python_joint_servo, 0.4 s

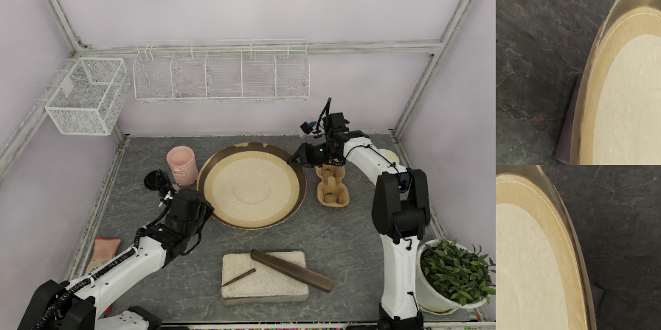R joints 10 128 107 -39 -44 8, 502 -96 132, 22 75 -62, 33 -66 -68, 3. L joints -26 70 35 -3 -11 -67, 334 177 141, 78 -17 -60, 39 -61 68, 2. Camera -115 37 877, 63 1 -78, -1 -100 -2
right.servo_j([0.172, 2.232, 1.874, -0.689, -0.772, 0.143])
right.gripper.move(0.003)
left.servo_j([-0.457, 1.213, 0.614, -0.047, -0.196, -1.176])
left.gripper.move(0.002)

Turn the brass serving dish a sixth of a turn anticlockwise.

right.servo_j([0.192, 2.237, 1.850, -0.633, -0.777, 0.141])
right.gripper.move(0.030)
left.servo_j([-0.457, 1.226, 0.596, -0.024, -0.242, -1.159])
left.gripper.move(0.030)
